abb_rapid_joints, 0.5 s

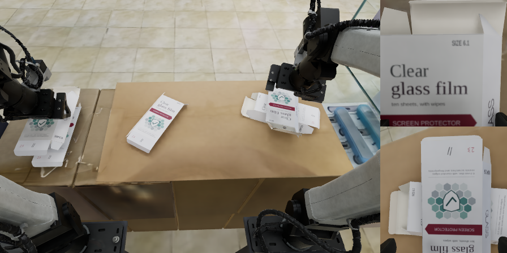R joints -7 86 59 -39 1 11, 343 -288 108, 41 -7 -91, -30 -95 -6, 94. L joints 27 87 54 -37 10 25, 305 359 78, 38 -1 -93, 0 -100 1, 90. Camera -82 4 550, 58 -3 -82, -4 -100 2
T_ROB_R: MoveAbsJ [-7.2,85.7,58.9,-38.7,1.1,10.6], vmax, fine, tool0;
T_ROB_R: g_MoveTo 93.6;
T_ROB_L: MoveAbsJ [26.6,87.2,54.3,-37.5,10.0,24.6], vmax, fine, tool0;
T_ROB_L: g_MoveTo 89.8;

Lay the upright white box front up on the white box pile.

T_ROB_R: MoveAbsJ [-8.0,88.7,55.1,-34.0,3.5,9.1], vmax, fine, tool0;
T_ROB_R: g_MoveTo 94.0;
T_ROB_L: MoveAbsJ [27.9,90.2,51.4,-33.3,9.4,26.4], vmax, fine, tool0;
T_ROB_L: g_MoveTo 85.4;
